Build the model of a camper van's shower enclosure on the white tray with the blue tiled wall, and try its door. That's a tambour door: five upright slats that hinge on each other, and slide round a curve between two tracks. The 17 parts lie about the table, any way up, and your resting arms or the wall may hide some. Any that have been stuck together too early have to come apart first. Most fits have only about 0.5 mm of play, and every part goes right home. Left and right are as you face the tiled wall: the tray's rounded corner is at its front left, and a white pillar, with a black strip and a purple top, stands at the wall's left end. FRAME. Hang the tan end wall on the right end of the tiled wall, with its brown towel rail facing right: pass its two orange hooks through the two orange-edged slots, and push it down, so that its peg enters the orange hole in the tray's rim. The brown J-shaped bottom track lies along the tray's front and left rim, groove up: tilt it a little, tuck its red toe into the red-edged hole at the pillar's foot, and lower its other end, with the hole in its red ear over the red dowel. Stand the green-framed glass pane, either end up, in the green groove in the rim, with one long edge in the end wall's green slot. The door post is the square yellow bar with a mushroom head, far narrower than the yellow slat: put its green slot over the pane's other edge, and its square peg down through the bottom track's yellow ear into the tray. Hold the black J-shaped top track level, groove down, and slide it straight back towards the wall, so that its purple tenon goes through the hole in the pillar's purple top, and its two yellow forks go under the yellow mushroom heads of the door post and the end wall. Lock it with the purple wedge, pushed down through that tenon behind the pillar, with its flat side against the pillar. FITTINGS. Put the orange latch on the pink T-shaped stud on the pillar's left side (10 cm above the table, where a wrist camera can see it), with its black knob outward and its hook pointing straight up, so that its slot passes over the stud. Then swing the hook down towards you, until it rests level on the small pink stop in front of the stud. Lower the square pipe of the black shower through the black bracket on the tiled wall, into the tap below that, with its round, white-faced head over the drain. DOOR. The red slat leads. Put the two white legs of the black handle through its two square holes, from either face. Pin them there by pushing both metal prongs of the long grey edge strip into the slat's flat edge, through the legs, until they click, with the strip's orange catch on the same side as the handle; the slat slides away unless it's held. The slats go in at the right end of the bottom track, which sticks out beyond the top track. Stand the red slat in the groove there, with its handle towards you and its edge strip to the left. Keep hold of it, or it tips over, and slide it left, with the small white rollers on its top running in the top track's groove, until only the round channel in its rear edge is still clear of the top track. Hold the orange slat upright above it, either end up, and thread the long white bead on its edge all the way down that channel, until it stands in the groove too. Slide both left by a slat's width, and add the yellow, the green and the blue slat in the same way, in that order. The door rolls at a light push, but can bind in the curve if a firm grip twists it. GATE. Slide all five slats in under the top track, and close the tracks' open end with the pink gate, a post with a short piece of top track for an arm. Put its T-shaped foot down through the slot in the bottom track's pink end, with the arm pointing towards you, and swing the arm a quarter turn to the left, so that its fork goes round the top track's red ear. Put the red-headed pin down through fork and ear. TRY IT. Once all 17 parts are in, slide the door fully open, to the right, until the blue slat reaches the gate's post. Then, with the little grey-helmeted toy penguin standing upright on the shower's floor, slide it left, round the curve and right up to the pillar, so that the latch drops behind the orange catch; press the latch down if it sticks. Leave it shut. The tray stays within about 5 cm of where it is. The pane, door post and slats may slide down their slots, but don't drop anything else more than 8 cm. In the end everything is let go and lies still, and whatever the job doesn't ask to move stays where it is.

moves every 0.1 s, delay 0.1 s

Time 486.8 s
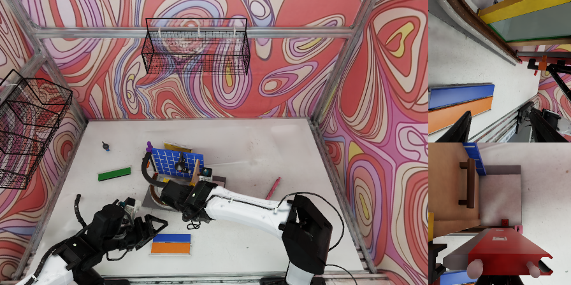C551 R492685334511585551598499480011 L455693316568561540562422514065

R500497500
R499498499
hold
hold
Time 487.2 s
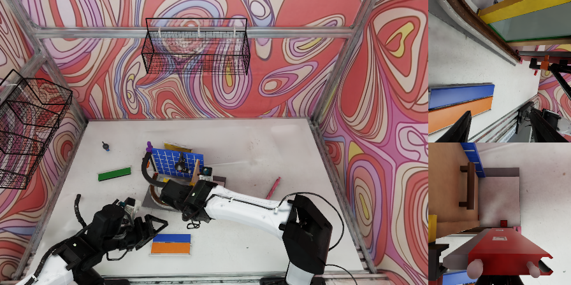C551 R492684334512585552598499480011 L455693316568561540562422514065

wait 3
R500503500
R500506500500499500490
R500507500
R501509499
R502511499
R502512499
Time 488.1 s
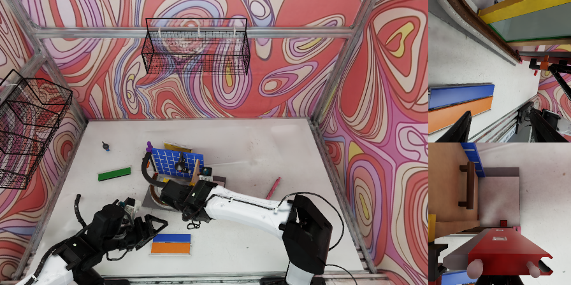C551 R492685334512585552598498481011 L455693316568561540561422514065

R501512499
R500510499
R500509499
R501508499
